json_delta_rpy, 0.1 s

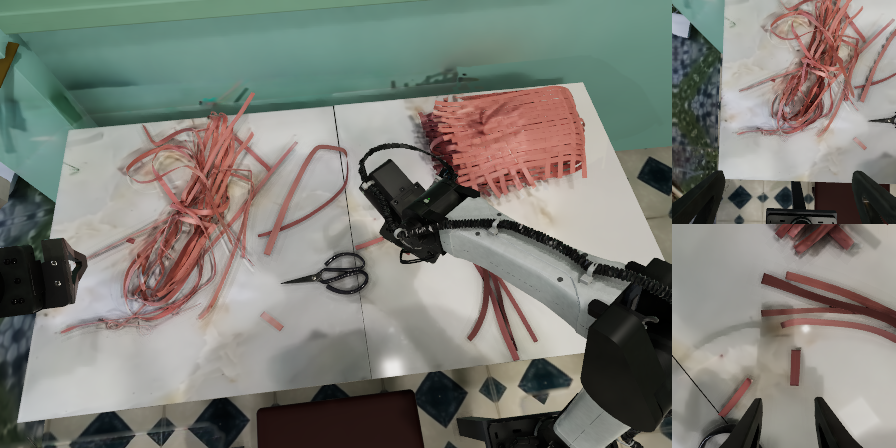R 358 -138 73, 31 -18 -93, -60 -80 -5, 39. L 272 358 315, 48 1 -88, 2 -100 -1, 94. Camera 92 33 763, 40 -5 -92, -11 -99 0

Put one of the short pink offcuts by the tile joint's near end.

{"right": {"position": {"x": 0.7, "y": -0.5, "z": -3.8}, "rotation": {"roll": -0.1, "pitch": 0.3, "yaw": 0.0}, "grip": 0.43}}
